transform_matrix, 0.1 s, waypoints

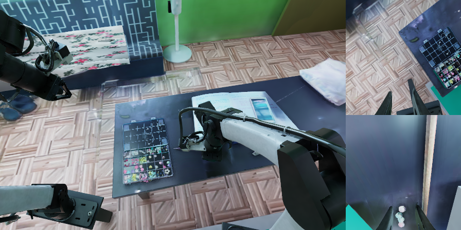R 265 -130 20, 1 1 -100, 100 8 1, 28. L 276 334 265, 38 -11 -92, -27 -96 1, 26. Camera -3 -44 674, 54 10 -84, 18 -98 0
right matrix: -0.076 0.997 0.007 0.265 0.997 0.076 0.007 -0.130 0.006 0.007 -1.000 0.020; gripper: 0.028
left matrix: 0.888 -0.266 0.375 0.276 -0.242 -0.964 -0.111 0.334 0.391 0.007 -0.920 0.265; gripper: 0.026

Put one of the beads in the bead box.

right matrix: -0.075 0.997 -0.011 0.263 0.997 0.075 -0.006 -0.131 -0.005 -0.012 -1.000 0.014; gripper: 0.027
left matrix: 0.887 -0.272 0.373 0.277 -0.248 -0.962 -0.111 0.334 0.389 0.005 -0.921 0.265; gripper: 0.027
